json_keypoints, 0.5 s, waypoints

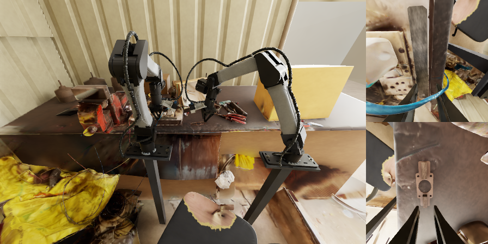R 261 40 31, -5 16 -99, 97 26 0, 29. L 215 311 61, -2 1 -100, -100 -6 2, 35. Camera -433 109 491, 81 7 -58, 9 -100 0
{"right": {"points": [266.8, 21.1, 149.5, 237.7, 34.0, 31.3, 284.9, 46.6, 31.1]}, "left": {"points": [218.1, 309.5, 180.7, 188.1, 309.4, 61.3, 242.8, 312.9, 60.2]}}

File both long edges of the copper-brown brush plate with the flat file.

{"right": {"points": [263.9, 20.5, 139.1, 234.9, 33.2, 20.9, 281.6, 45.0, 20.5]}, "left": {"points": [221.5, 309.9, 175.0, 194.0, 308.5, 55.1, 247.6, 312.9, 54.9]}}
